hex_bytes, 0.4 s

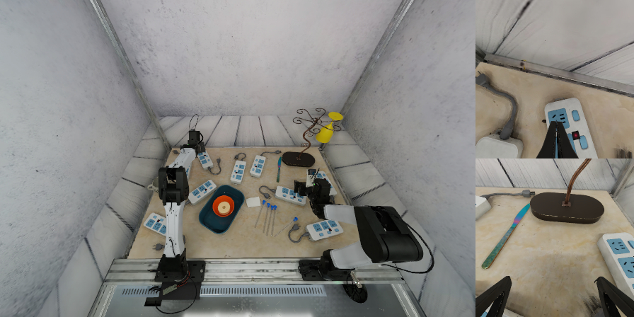R 373 724 453, 6 48 88, 100 -5 -4, 96. L -272 699 706, -18 66 73, 97 -2 26, 0. Camera 801, 0 75 66, 100 0 0

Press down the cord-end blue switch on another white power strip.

80080080080080080000074960D729A837825C1FFF
